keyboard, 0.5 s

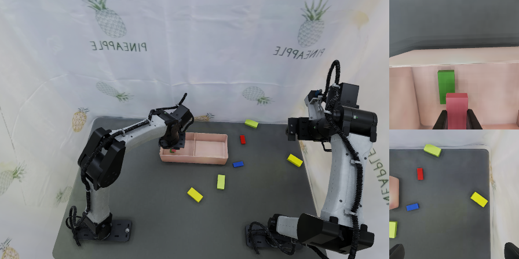R 355 626 379, 1 90 44, 100 0 -4, 94. L -74 874 455, 3 99 16, 100 -2 -7, 18. Camera 926, 1 85 52, 100 -2 0

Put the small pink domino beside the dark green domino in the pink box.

L> x18
